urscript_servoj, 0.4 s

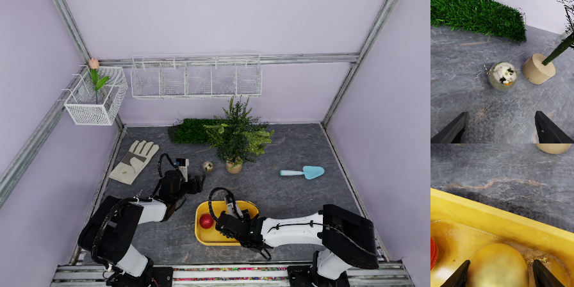R joints 70 94 43 -10 33 42, 206 -11 30, 65 20 -73, 31 -95 2, 69. L joints -21 91 28 37 9 -21, 367 133 74, 77 -46 -44, -30 -87 39, 72. Camera -121 46 879, 64 0 -77, -1 -100 -1
servoj([1.2211, 1.6439, 0.7590, -0.1778, 0.5699, 0.7325]) # right
rq_move(64) # right
servoj([-0.3636, 1.5823, 0.4883, 0.6393, 0.1516, -0.3662]) # left
rq_move(56) # left

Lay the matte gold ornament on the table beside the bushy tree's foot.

servoj([1.2259, 1.6475, 0.7543, -0.1535, 0.5680, 0.7382]) # right
rq_move(60) # right
rq_move(53) # left
